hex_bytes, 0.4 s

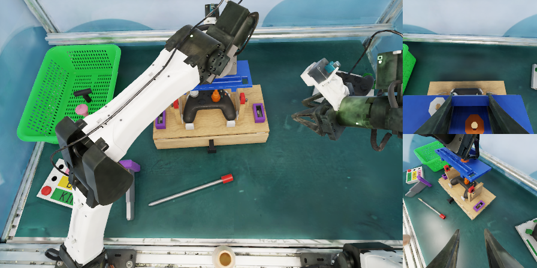R 202 471 303, -59 65 48, 64 1 77, 40. L 6 474 463, -3 70 72, 100 1 4, 52. Camera 708, -4 88 47, 100 5 0

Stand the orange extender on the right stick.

8008008008008008008DA7AA8078627FC7D87FA7D7
